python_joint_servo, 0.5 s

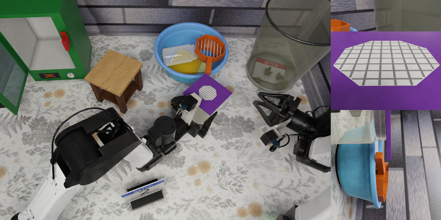R joints -25 109 28 78 -76 -92, 357 -289 133, 62 78 -3, 4 1 100, 40. L joints -52 137 60 77 -6 -1, 370 -129 78, 70 -71 -1, -71 -70 1, 93. Camera -3 -2 709, 49 -2 -87, 0 -100 2
right.servo_j([-0.441, 1.910, 0.485, 1.354, -1.332, -1.606])
right.gripper.move(0.040)
left.servo_j([-0.906, 2.387, 1.051, 1.336, -0.110, -0.016])
left.gripper.move(0.093)

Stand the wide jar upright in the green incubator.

right.servo_j([-0.447, 1.910, 0.495, 1.385, -1.349, -1.588])
left.servo_j([-0.906, 2.394, 1.057, 1.337, -0.110, -0.011])
left.gripper.move(0.094)
